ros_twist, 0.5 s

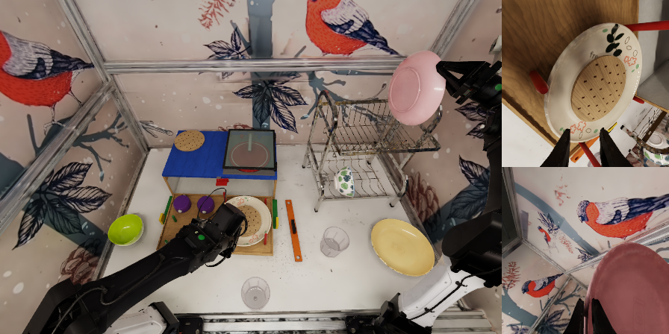R 474 -400 534, 76 63 12, 49 -45 -75, 6. L 253 120 109, 51 -20 -83, 77 -33 55, 27. Camera -48 61 797, 64 0 -77, -1 -100 -1

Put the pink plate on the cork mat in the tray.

right_twist: {linear: {x: -0.044, y: 0.097, z: 0.054}, angular: {x: -0.09, y: -0.15, z: -0.12}}
right_gripper: {position: 0.000}
left_twist: {linear: {x: 0.067, y: -0.025, z: 0.093}, angular: {x: 0.13, y: -0.12, z: -0.23}}
left_gripper: {position: 0.090}
